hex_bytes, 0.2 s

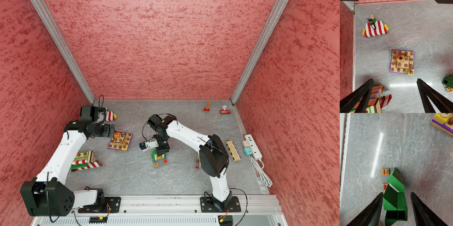R -56 791 374, -24 97 -10, -33 2 94, 56. L -344 702 445, -1 87 50, 100 3 -4, 90. Camera 893, 1 77 63, 100 -1 0

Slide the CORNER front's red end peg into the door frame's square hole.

7F58017577F78017FE64F7EB7CC7F381D7D088B078
